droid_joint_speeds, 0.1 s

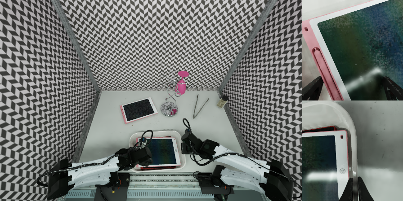R joints 50 63 35 -37 7 48, 171 -130 73, 35 24 -91, 5 -97 -23, 8. L joints -68 56 31 -43 -21 -43, 130 136 74, 44 -18 -88, -36 -93 2, 92. Camera -108 69 910, 63 1 -78, 0 -100 -1

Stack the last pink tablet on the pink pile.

[0.00, 0.00, 0.01, -0.01, 0.00, 0.00, 1.00, -0.43, -0.25, -0.21, 0.10, -0.42, -0.57, 0.00]
